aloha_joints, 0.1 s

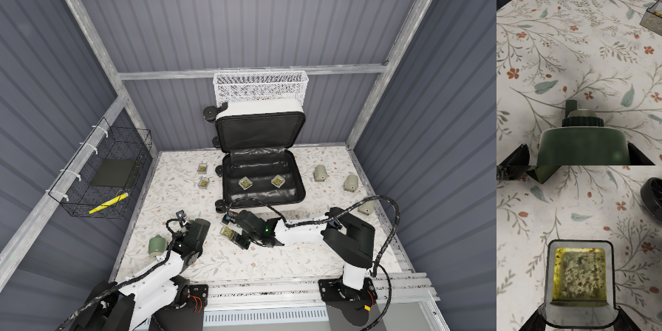R joints 63 107 58 -1 -1 -2, 209 106 40, 29 58 -76, 90 -43 1, 54. L joints -28 57 13 -10 -40 -41, 240 302 49, 70 36 -61, 46 -89 0, 76. Camera -124 49 873, 65 -1 -76, -4 -100 -2
[-0.486, 0.987, 0.221, -0.166, -0.706, -0.713, 0.82, 1.097, 1.873, 1.020, -0.023, -0.011, -0.029, 0.58]

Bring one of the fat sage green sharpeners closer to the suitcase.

[-0.360, 1.040, 0.377, -0.391, -0.456, -0.680, 0.82, 1.097, 1.872, 1.020, -0.027, -0.009, -0.028, 0.46]
